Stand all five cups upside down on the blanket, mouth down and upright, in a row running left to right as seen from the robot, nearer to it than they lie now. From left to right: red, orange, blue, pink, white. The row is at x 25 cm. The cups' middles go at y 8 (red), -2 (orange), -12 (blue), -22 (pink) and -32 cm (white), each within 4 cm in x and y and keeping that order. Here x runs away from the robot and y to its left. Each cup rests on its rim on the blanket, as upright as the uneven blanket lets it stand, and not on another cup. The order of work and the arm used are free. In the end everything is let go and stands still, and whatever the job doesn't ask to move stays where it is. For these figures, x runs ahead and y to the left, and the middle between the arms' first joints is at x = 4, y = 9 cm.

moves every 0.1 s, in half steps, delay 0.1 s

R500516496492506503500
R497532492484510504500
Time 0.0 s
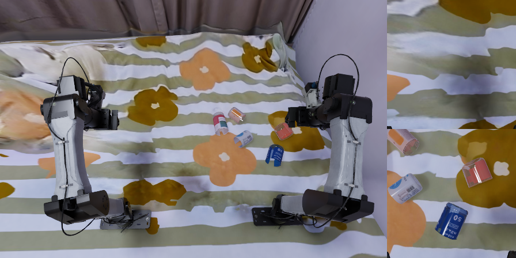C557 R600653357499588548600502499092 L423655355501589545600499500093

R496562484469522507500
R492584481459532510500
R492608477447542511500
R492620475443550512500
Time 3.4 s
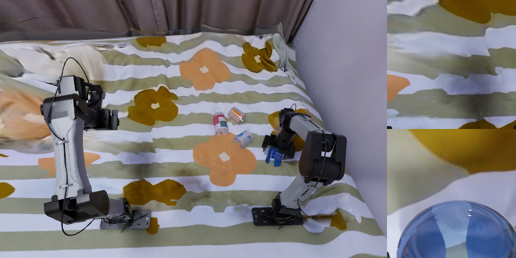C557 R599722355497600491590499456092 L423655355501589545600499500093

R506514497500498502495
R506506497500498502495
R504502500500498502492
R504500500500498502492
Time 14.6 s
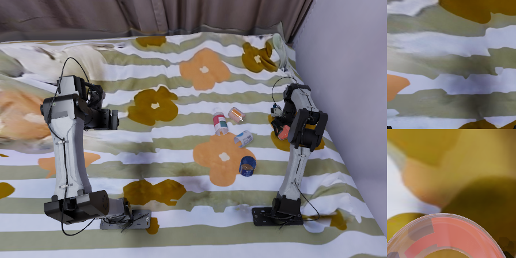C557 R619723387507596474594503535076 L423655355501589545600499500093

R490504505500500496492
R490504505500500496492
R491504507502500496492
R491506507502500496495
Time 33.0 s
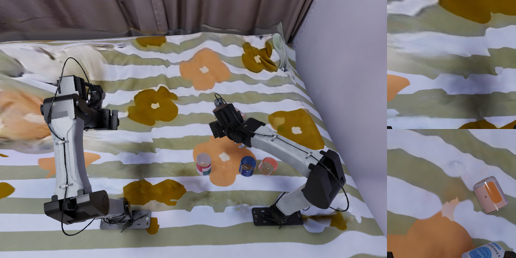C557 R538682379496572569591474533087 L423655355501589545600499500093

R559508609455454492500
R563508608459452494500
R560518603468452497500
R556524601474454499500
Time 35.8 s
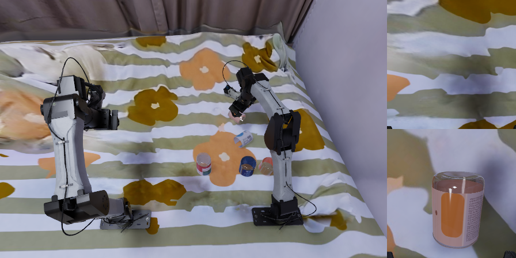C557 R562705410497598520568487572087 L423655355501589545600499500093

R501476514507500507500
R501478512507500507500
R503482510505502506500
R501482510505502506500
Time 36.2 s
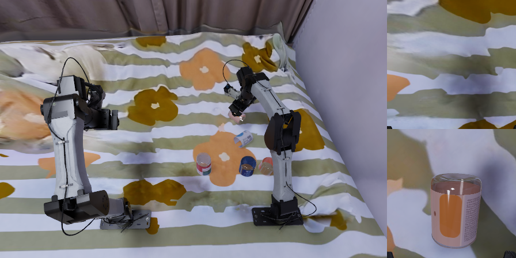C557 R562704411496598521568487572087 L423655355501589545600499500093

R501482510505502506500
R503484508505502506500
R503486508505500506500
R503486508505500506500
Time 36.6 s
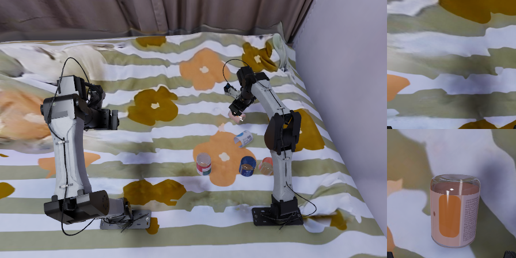C557 R562703411496598522568486572087 L423655355501589545600499500093

R501502512502502504500
R499518514500504502500
R498548522496506498500
R495574531493508495500
R495586535491510491500
R499586536493510489500
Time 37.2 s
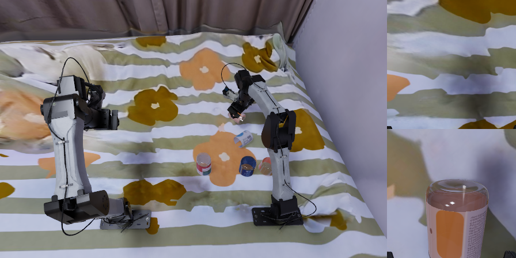C557 R561713413498599517569489572087 L423655355501589545600499500093

R497566530495508490500
R494550523497506492500
R492528519501504494500
R491516515
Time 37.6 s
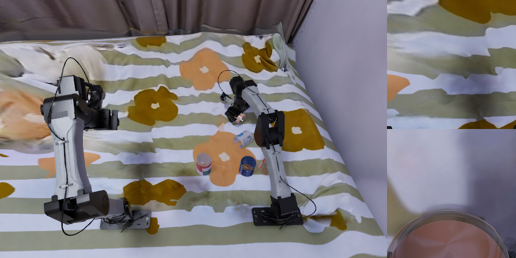C557 R562727417504599511570489570087 L423655355501589545600499500093

R493502511504502498495
R495498507502502500495
R495498509502502500492
R495498507502502500492
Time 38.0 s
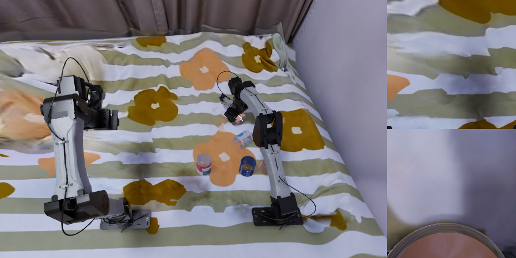C557 R562728418506599511570488570081 L423655355501589545600499500093

R495496507502502500492
R492496505502502502492
R493496507504502502492
R494496505502502502492
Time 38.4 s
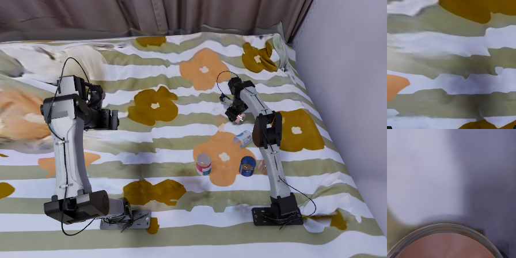C557 R562728418507599511570488570069 L423655355501589545600499500093

R494498503502502502492
R494498503502502502492
R494498503502502502492
R494498503502502502492
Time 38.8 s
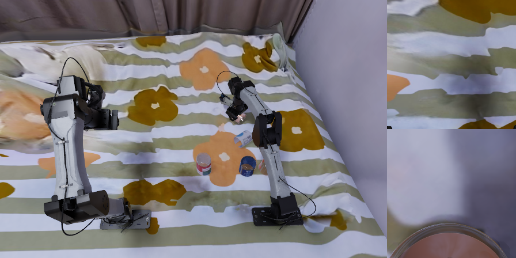C557 R562728418507599511570488570059 L423655355501589545600499500093

R494498503502502502495
R494498503502502502495
R492478503502502502506
R492460501504502504500
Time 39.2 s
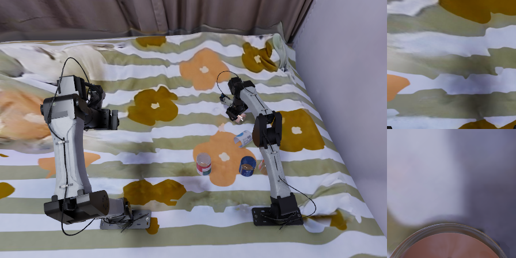C557 R562728418507599511571487570058 L423655355501589545600499500093

R482424496511506505500
R474396484515510509500
R466374463525516512500
R463360447533520513500
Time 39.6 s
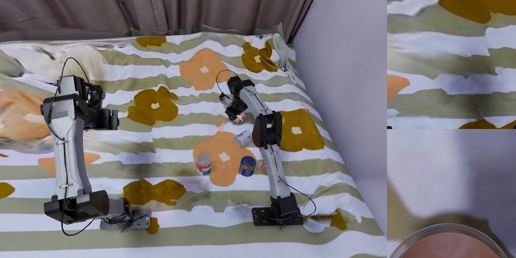C557 R560724415506599512573487567058 L423655355501589545600499500093

R465370431540524516500
R470394418540526516500
R477420406542528518500
R480432399544528518500
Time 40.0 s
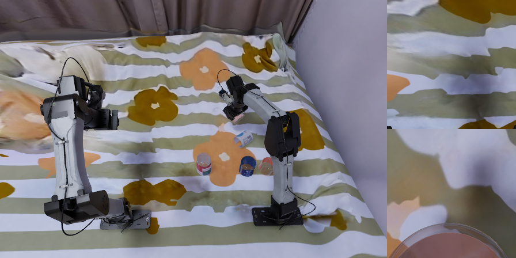C557 R553708405500594533580480557058 L423655355501589545600499500093

R482438393550528519500
R484438393554528521500
R487446389558528523500
R491454388562528522500
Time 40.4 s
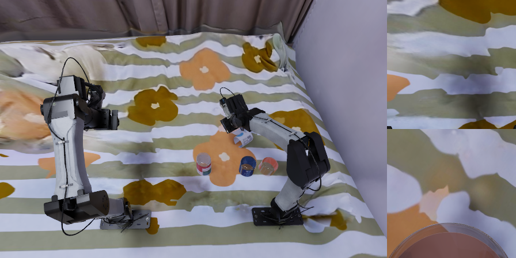C557 R547700387493580559587476543058 L423655355501589545600499500093

R497464386562530522500
R503472385565532524500
R512482390563536528500
R518492396561538532500
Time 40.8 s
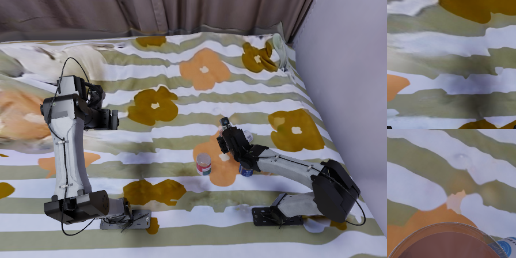C557 R540696367487553584593477529058 L423655355501589545600499500093

R523510405553540531500
R524526411547538530500
R527546425538536522500
R530562435530532515500
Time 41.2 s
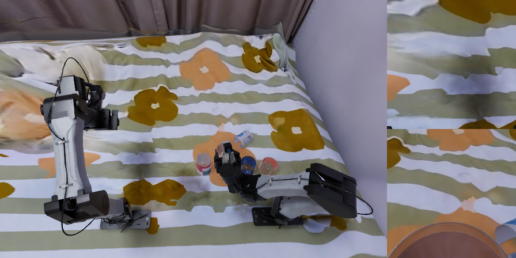C557 R535699350486523596598492516058 L423655355501589545600499500093

R536566454521528508500
R537562470514524503500
R535552485510518499500
R527542491508514499500
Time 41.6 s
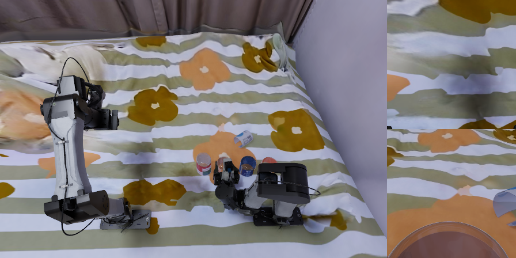C557 R537710342494512599600498507058 L423655355501589545600499500093

R522530496504510498500
R516522498502506496500
R510508499
R510504499
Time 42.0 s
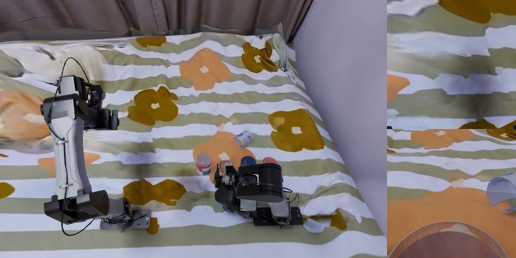C557 R539715341497510599600498503058 L423655355501589545600499500093

R508502499
R508502499
R508502499
R508502499
R508502499
R508502499
R508502499
R508502499
R506502499
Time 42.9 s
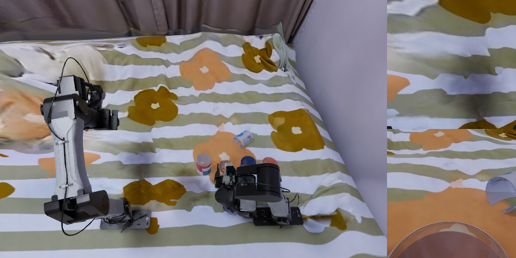C557 R539715341498510599600499503058 L423655355501589545600499500093

R504502500
hold
hold
hold
R500502500500500498523
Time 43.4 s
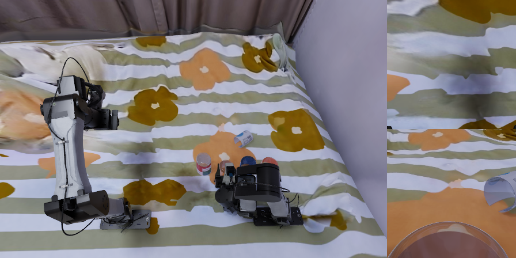C557 R539715342498509600600499502058 L423655355501589545600499500093

R500502500500500500523
R498498500500500500513
R496496500
R496494500
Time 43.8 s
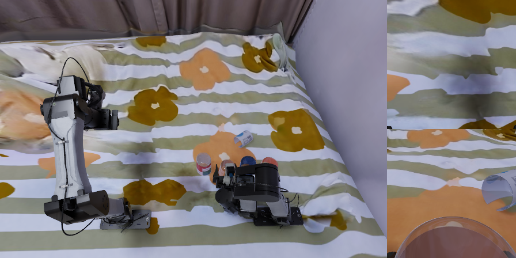C557 R540716341499510600600496502080 L423655355501589545600499500093

R496494500
R494478501
R492464501
R490430503501500512500
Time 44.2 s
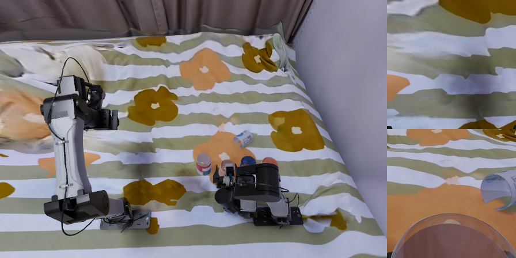C557 R541716341499511599600492502080 L423655355501589545600499500093

R490406505502500518500
R497392510499502530500
R503390514496504539500
R510390523491504555506
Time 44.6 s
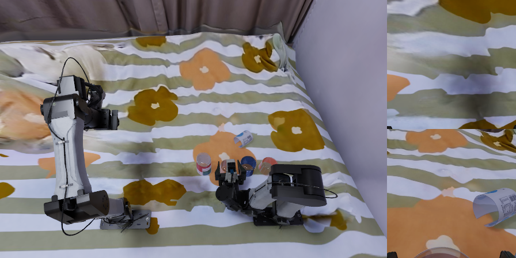C557 R543705341500512599599488502081 L423655355501589545600499500093

R517394531486506566507
R526408540476510569500
R526418546469512569500
R521434556455516571500
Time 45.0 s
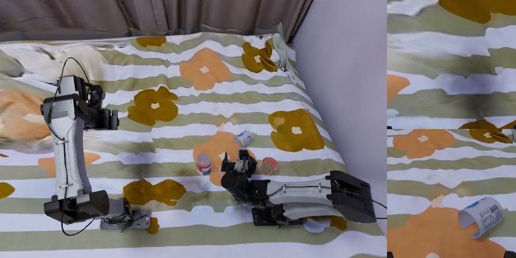C557 R550693345505523597600502495087 L423655355501589545600499500093

R516446563444518570500
R507462568434522571500
R500474566430524569500
R494486565426524565500
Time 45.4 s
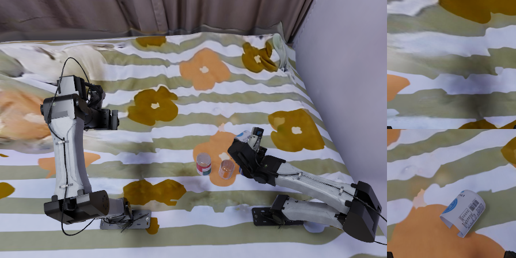C557 R560688356515555582594517472087 L423655355501589545600499500093

R494490561428526563500
R492490561430526561500
R492492563431526559500
R492496565433526559500
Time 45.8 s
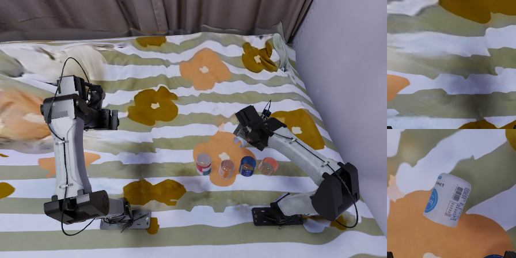C557 R566691365514588545581515444087 L423655355501589545600499500093

R494498565435528556500
R494504561439526556500
R494508561445528556500
R491518553457524550500
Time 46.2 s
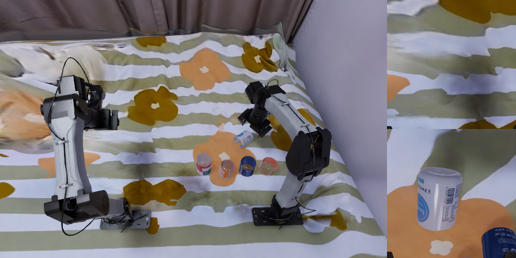C557 R569696373499600500566501425087 L423655355501589545600499500093

R486524548468520545500
R483520536483512534500
R483514528495506527500
R486496519502504520500
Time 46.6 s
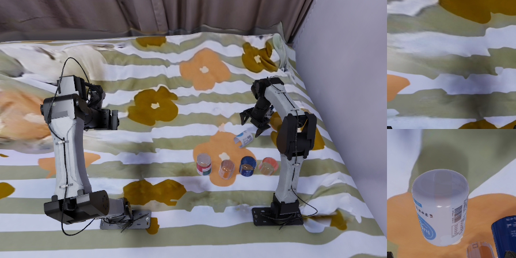C557 R569704378482596478558493419087 L423655355501589545600499500093

R492486519505502514500
R496482518509504511500
R500482518509502509500
R500482516509502507500
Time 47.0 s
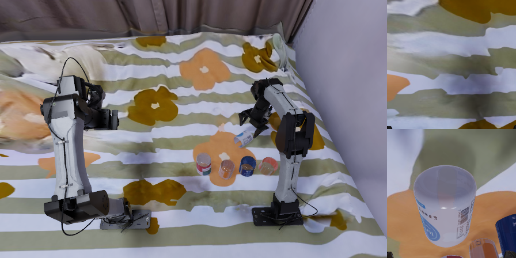C557 R568705378478595477558493419087 L423655355501589545600499500093

R502482516507502507500
R502482516509504507500
R500482518509504507500
R502482516509504507500
R502482516507504507500
R502482516507504505500
R500482518509504507500
R502482518509504505500
R500482516509504505500
R502482518509504507500
R502482518509502507500
R502482516509502505500
R500482518509504505500
R502482518509504505500
R500482516509504505500
R500482516509502505500
R502482516509502505500
R502482518509502505500
R500482516509504505500
R500482518509504505500
R500496516507502507500
R499508514505502510500
R497534508501502514500
R496558500496502517500
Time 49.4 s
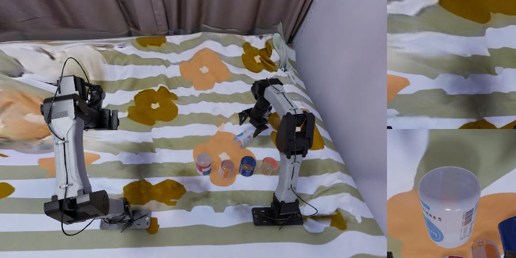C557 R568706379477595478558496419087 L423655355501589545600499500093

R495570494492502517500
R493570495492502517500
R494554497496502517500
R494542499498502516500
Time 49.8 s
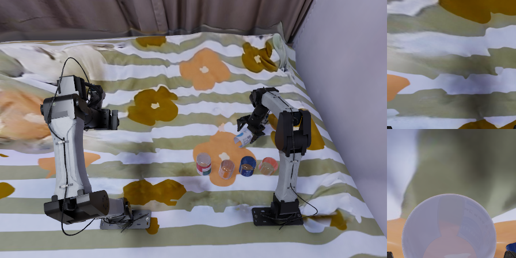C557 R567719377472592474559495419087 L423655355501589545600499500093

R496526500499502514500
R496518504499504512500
R499508506501504510495
R499500508501504510495
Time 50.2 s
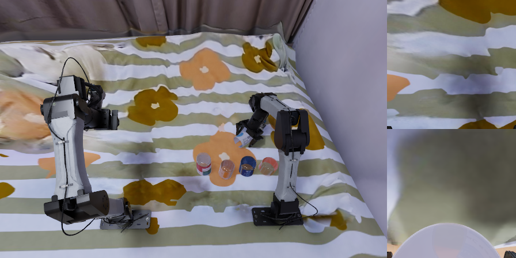C557 R566725376469591472559495419086 L423655355501589545600499500093

R501496506503504508492
R501494508503502508492
R501494508503502508492
R501494510505502508492
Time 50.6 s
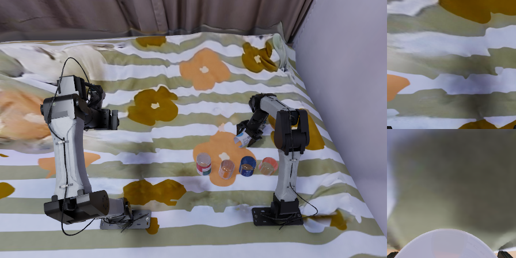C557 R566726376468590471559495419075 L423655355501589545600499500093

R501494512505504508492
R501492510503504508492
R501492510503504506492
R501492512505504506492
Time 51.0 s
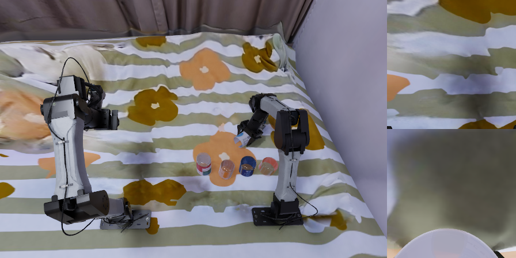C557 R566726376468590471559495419063 L423655355501589545600499500093

R501494512505504506492
R501494512505504506492
R501494510503504506495
R501492510503504506495
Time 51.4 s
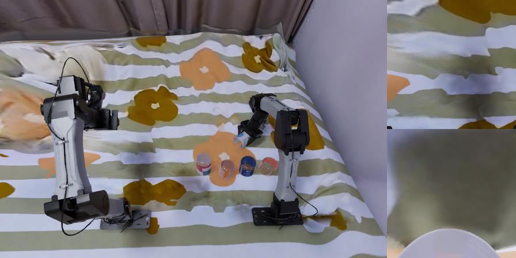C557 R566726376468590471559495419059 L423655355501589545600499500093

R503472510505502506506
R505450512507500505500
R527418505523490506500
R547388512543478506500
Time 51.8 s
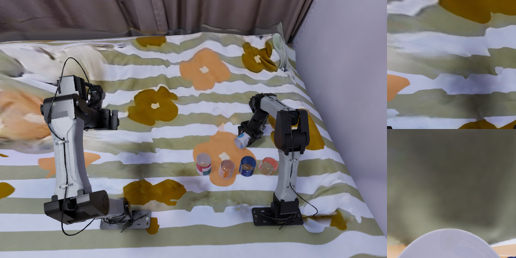C557 R566724374468589468560493420059 L423655355501589545600499500093

R576378499565464504500
R595384483576452501500
R603412468580446496500
R603432462580442494500
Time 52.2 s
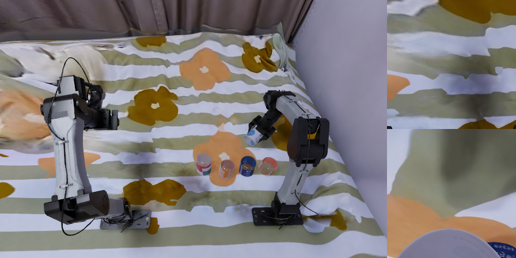C557 R577710372469595491571516431059 L423655355501589545600499500093

R600446454580440492500
R594450453579438490500
R586454454581438486500
R576458456583436486500
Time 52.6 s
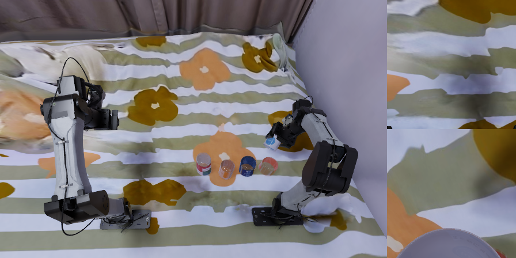C557 R596704364473594521585534459059 L423655355501589545600499500093

R562468458583436484500
R552474459585436482500
R536484458586438480500
R524488459592440477500
